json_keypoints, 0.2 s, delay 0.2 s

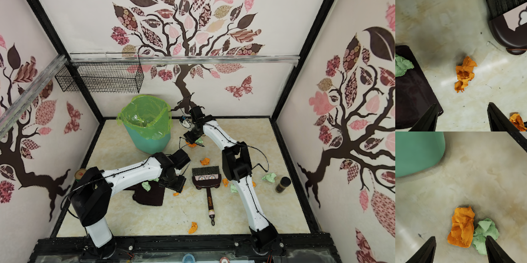R 529 -26 78, 34 35 -87, 75 -67 2, 62. L 235 48 77, 7 -8 -99, -38 -93 4, 60. Camera -127 -53 901, 65 -1 -76, -2 -100 0
{"right": {"points": [488.1, -67.6, 183.5, 498.1, 1.2, 77.5, 559.2, -53.4, 79.5]}, "left": {"points": [225.8, 56.8, 196.1, 219.5, 10.5, 78.5, 249.8, 84.8, 75.1]}}

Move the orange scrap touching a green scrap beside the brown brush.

{"right": {"points": [491.9, -69.9, 172.9, 497.0, 0.3, 67.3, 559.9, -53.0, 67.1]}, "left": {"points": [229.0, 43.6, 188.1, 222.8, 0.2, 69.4, 263.5, 69.5, 69.1]}}
